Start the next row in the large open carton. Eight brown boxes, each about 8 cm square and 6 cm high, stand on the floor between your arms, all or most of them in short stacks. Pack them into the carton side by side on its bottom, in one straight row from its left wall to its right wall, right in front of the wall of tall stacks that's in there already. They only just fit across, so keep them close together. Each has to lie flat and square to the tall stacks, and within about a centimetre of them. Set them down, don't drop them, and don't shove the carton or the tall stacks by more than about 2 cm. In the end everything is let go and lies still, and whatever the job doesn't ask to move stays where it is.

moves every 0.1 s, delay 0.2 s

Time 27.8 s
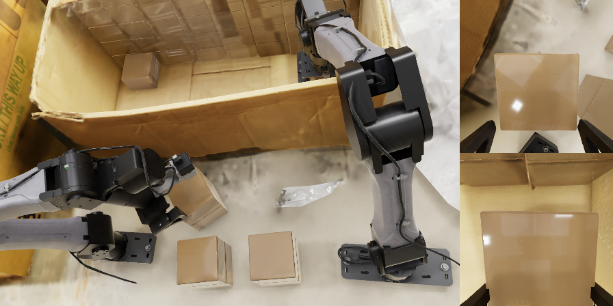C562 R508707388505594533600497492078 L425686309524595518550504414092

R502508502 L506498503501499497500
R502507500 L505498503
R502506499499501500515 L503498502
R502505499499501500515 L502499501
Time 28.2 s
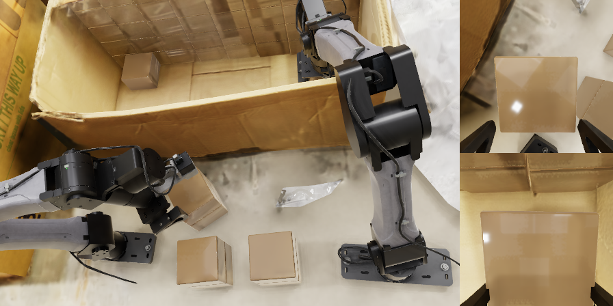C562 R508709390505594535600498493078 L426686310525595519550503414092

R502504498499501500512
R503504497
R503504497
R502504497
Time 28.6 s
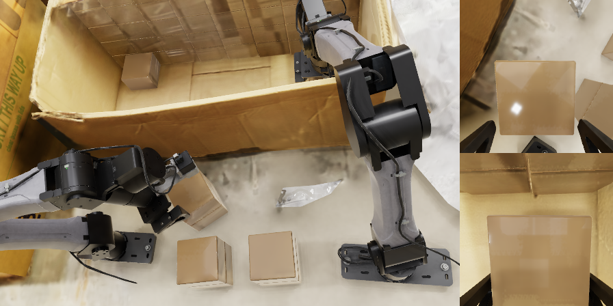C562 R508709390504593536600498493091 L427686310527594519551503414092

R501503498
R500502498
R500495495
R499488492
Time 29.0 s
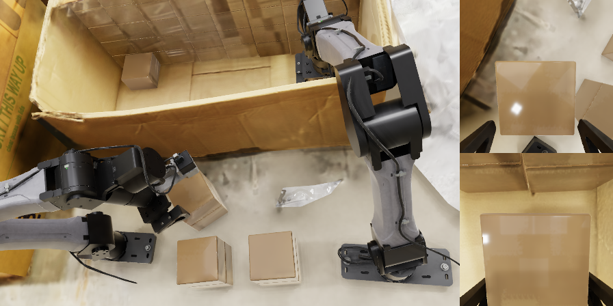C562 R509710390505594535600498492091 L427686310527594519551503414092

R499483485
R499477478
R499474475
R498471477
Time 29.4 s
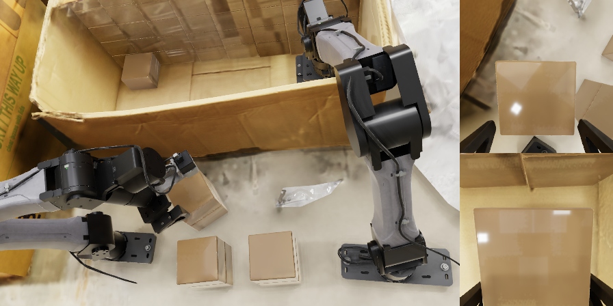C562 R509711388505594533600497492091 L427686310527594519551503414092

R497475485503500501500
R496481491
R497484495
R497485495
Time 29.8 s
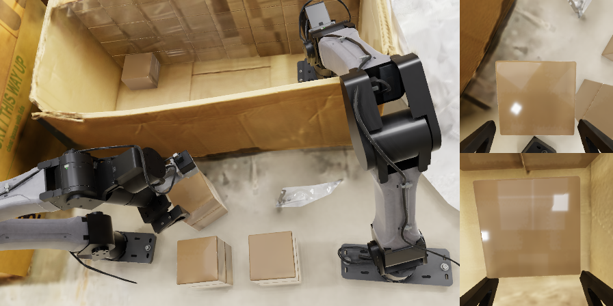C562 R510708383505594533600497492091 L427686310527594519551503414092

R497485495
R497485495
R497486496
R498489498
R500495499
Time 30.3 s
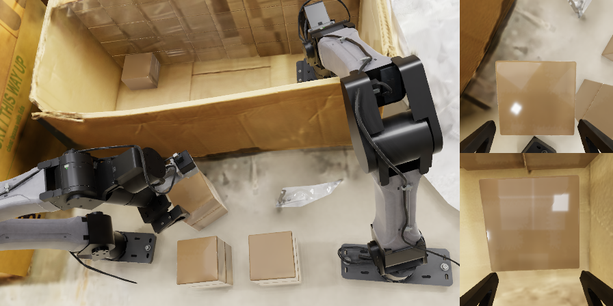C562 R509706382505594533600498492091 L427686310527594519551503414092

hold
hold
hold
hold
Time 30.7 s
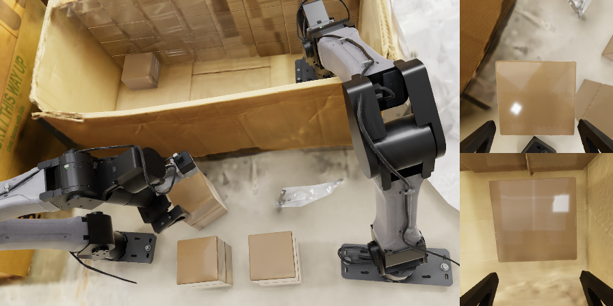C562 R509704381504594534600498492091 L427686310527594519551503414092

hold
R500505501499500500460 L499502500
R500511500498500500460 L500504500
R500516500497500500470 L500506500
R500522499496500500490 L500508500
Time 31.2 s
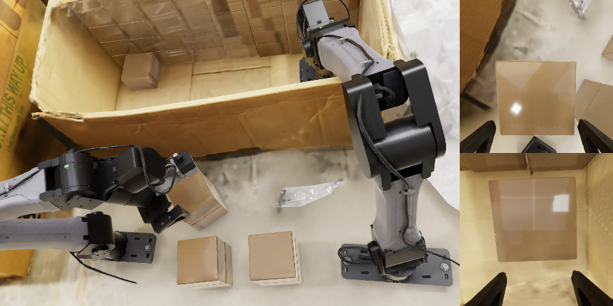C562 R509704381504594534600498492063 L427686310527594519551503414092

R500526499496500500495 L501509501
R500529499495500500500 L502509501
R501525508498500500500 L503509501
R501520517502500500500 L504509501
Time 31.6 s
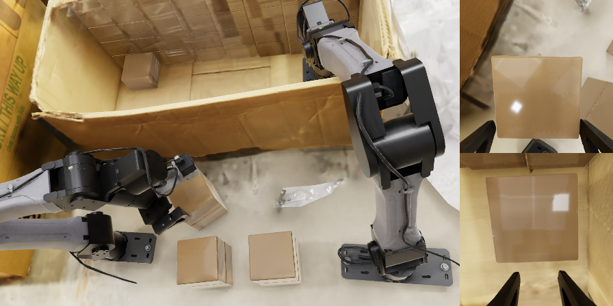C562 R509705380505595532600498492043 L426689310525595519551504414092

R502515526506500500500 L504509501
R502511533508500500500 L504508501
R502509535509500500500 L504506501
R503507536509500500500 L504505501
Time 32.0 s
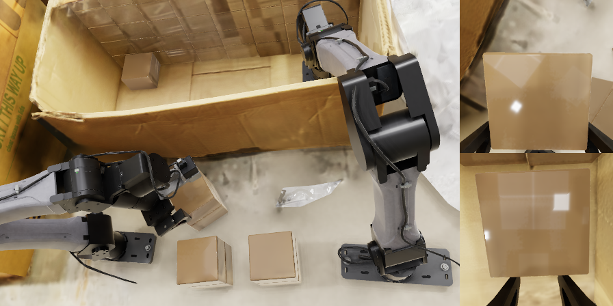C562 R508709382505594533600498492043 L426692310525595519551504414092

R504505532509499499500 L504503501
R504504528508499499500 L504501501
R504504522506499499500 L504500501
R504505519504499498500 L503500501
